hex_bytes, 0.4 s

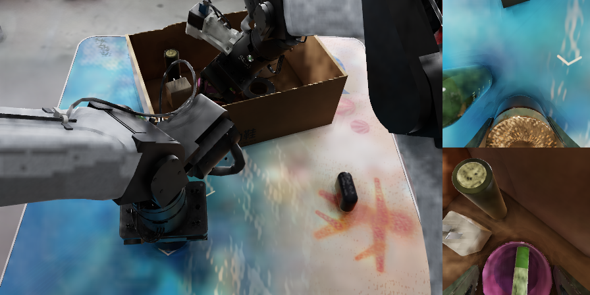R -4 523 576, -51 80 30, 53 1 85, 81. L -69 530 291, -3 96 28, 100 1 7, 54. Camera 554, 0 78 63, 100 0 0

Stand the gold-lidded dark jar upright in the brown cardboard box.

98E84E68E78E8B67C11C5800800800800800800926
